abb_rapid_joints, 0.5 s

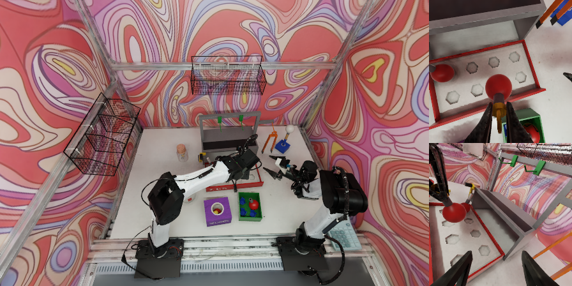R joints -9 98 23 68 -63 -29, 349 -211 141, 59 80 -7, 76 -53 38, 64. L joints -58 108 90 -42 -20 -41, 301 -54 152, 53 -20 -83, -21 -97 10, 19. Camera -140 69 891, 64 -1 -77, -2 -100 -1
T_ROB_R: MoveAbsJ [-9.3,98.4,23.2,67.8,-62.5,-29.1], vmax, fine, tool0;
T_ROB_R: g_MoveTo 64.3;
T_ROB_L: MoveAbsJ [-57.6,108.2,90.1,-42.5,-20.2,-41.2], vmax, fine, tool0;
T_ROB_L: g_MoveTo 19.5;

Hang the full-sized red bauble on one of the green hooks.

T_ROB_R: MoveAbsJ [0.6,86.8,17.2,62.2,-54.9,-37.2], vmax, fine, tool0;
T_ROB_R: g_MoveTo 65.5;
T_ROB_L: MoveAbsJ [-55.3,109.7,97.5,-43.8,-9.8,-27.4], vmax, fine, tool0;
T_ROB_L: g_MoveTo 17.5;
